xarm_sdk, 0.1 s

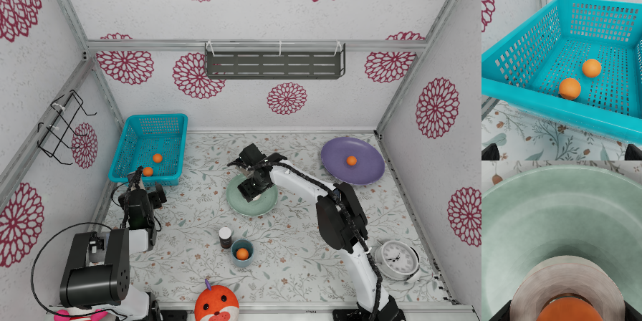R 419 12 45, 25 19 -95, 61 -79 0, 73. L 391 392 106, 89 32 -33, 34 -94 0, 92. Camera -109 53 880, 63 0 -78, 0 -100 0
right.set_servo_cartesian([419.3, 12.0, 44.7, 179.7, -18.5, 37.6])
right.set_gripper_position(678)
left.set_servo_cartesian([391.0, 392.2, 106.1, 179.8, -70.7, 20.1])
left.set_gripper_position(850)

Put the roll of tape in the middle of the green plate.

right.set_servo_cartesian([419.4, 12.7, 28.2, 179.5, -19.8, 37.7])
right.set_gripper_position(575)
left.set_servo_cartesian([391.1, 392.2, 106.3, 179.8, -70.7, 20.1])
